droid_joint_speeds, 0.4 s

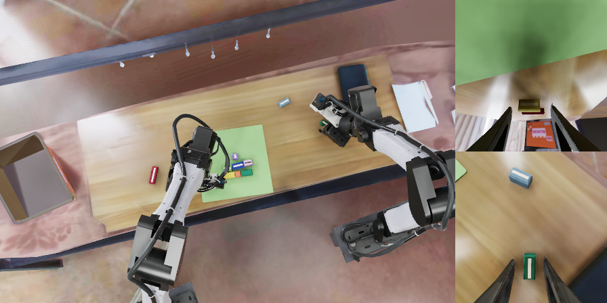R joints -5 93 39 -12 -17 -35, 323 -287 14, 41 27 -87, 56 -83 1, 40. L joints -35 118 78 -54 -22 84, 329 155 24, 18 34 -92, -87 49 1, 56. Camera 79 91 1304, 20 -7 -98, -35 -94 0

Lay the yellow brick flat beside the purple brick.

[0.00, 0.00, 0.00, 0.00, 0.00, 0.00, 0.57, 0.00, 0.08, -0.03, 0.06, 0.02, 0.00, 0.39]
